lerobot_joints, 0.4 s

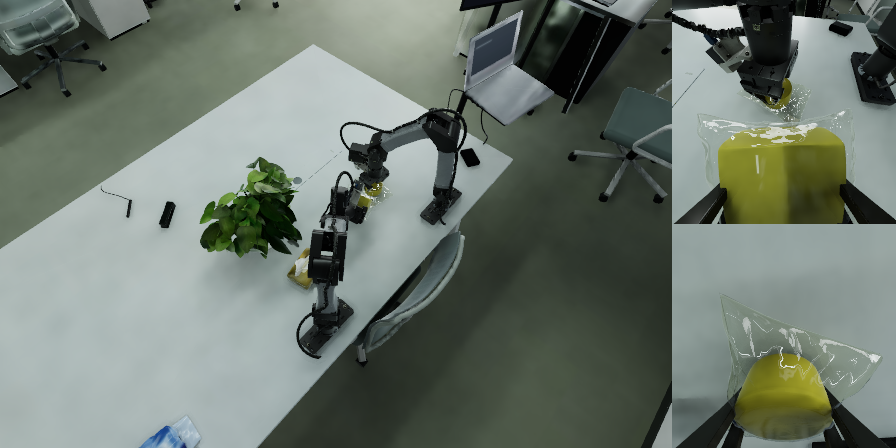R joints 26 99 58 -50 0 33, 252 -208 25, -3 -1 -100, -13 -99 1, 65. L joints -53 96 49 7 21 14, 210 -58 102, 13 -79 -59, -98 -19 4, 72. Camera -266 579 1314, 34 -37 -86, -74 -68 0
{"right_j1.pos": 25.6, "right_j2.pos": 99.3, "right_j3.pos": 57.8, "right_j4.pos": -50.0, "right_j5.pos": -0.2, "right_j6.pos": 33.1, "right_grip.pos": 70, "left_j1.pos": -53.5, "left_j2.pos": 96.1, "left_j3.pos": 49.0, "left_j4.pos": 7.4, "left_j5.pos": 21.2, "left_j6.pos": 13.9, "left_grip.pos": 78}

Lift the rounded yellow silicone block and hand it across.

{"right_j1.pos": 25.7, "right_j2.pos": 95.3, "right_j3.pos": 62.2, "right_j4.pos": -57.5, "right_j5.pos": -0.2, "right_j6.pos": 33.1, "right_grip.pos": 62, "left_j1.pos": -53.5, "left_j2.pos": 96.1, "left_j3.pos": 49.0, "left_j4.pos": 7.4, "left_j5.pos": 21.2, "left_j6.pos": 13.9, "left_grip.pos": 71}
